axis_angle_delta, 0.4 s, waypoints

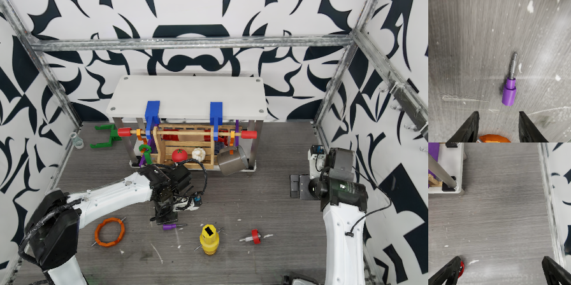R 269 -361 225, 57 -5 -82, -6 -100 2, 93. L 245 73 72, 8 4 -100, -97 -23 -9, 45. Camera -110 -83 889, 63 0 -77, -1 -100 -1

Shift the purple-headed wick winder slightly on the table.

right position: 0.0 0.0 0.0; rotation: 0.98 -0.06 -0.18 0.1; gripper: 9.3
left position: -1.2 0.1 -0.5; rotation: 0.60 0.58 -0.55 9.4; gripper: 4.5
